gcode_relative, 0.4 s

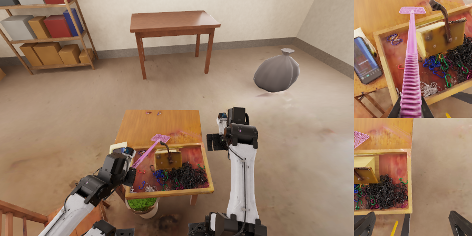R 273 -278 302, 48 0 -88, -2 -100 -1, 95. L 230 120 190, 60 -23 -76, -36 -93 0, 21. Camera -114 -64 876, 70 -4 -72, -7 -100 0

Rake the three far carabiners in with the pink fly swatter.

T2 G91 G1 X38.9 Y6.3 Z12.9 A-4.7 B-10.4 C2.1 S0.0
